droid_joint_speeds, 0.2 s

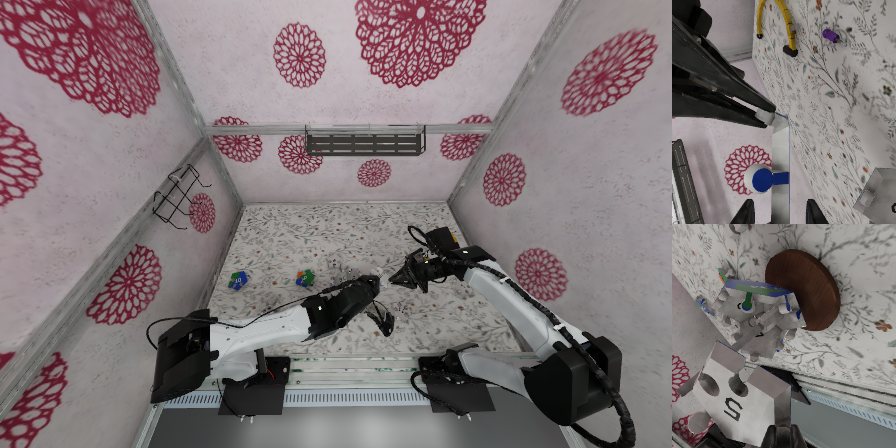R joints 14 74 58 -56 -45 55, 222 -125 181, 5 73 -68, -52 -56 -64, 8. L joints -68 81 48 5 -22 87, 212 -60 194, 66 -62 -43, -19 41 -89, 29. Camera -56 59 799, 64 0 -77, 0 -100 0

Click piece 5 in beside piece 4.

[0.00, 0.00, 0.00, 0.00, 0.00, 0.00, 1.00, 0.00, 0.01, 0.01, -0.01, 0.01, -0.01, 1.00]
